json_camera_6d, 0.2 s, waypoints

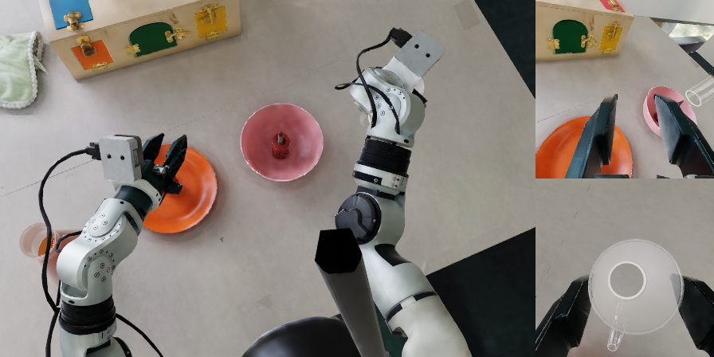R 209 -138 896, 40 -15 90, 71 67 -21, 65. L -137 -53 808, 33 -74 58, 91 9 -41, 34. Camera 925, 0 -30 -96
{"right": {"position": [0.209, -0.138, 0.896], "rotation": [0.575, -0.725, -0.379, 0.711, 0.672, -0.206], "gripper": 0.065}, "left": {"position": [-0.137, -0.053, 0.808], "rotation": [-0.250, -0.664, -0.705, 0.910, 0.088, -0.406], "gripper": 0.034}}

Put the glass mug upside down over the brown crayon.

{"right": {"position": [0.206, -0.143, 0.881], "rotation": [0.574, -0.728, -0.375, 0.711, 0.670, -0.211], "gripper": 0.024}, "left": {"position": [-0.131, -0.055, 0.807], "rotation": [-0.288, -0.663, -0.691, 0.887, 0.087, -0.453], "gripper": 0.074}}
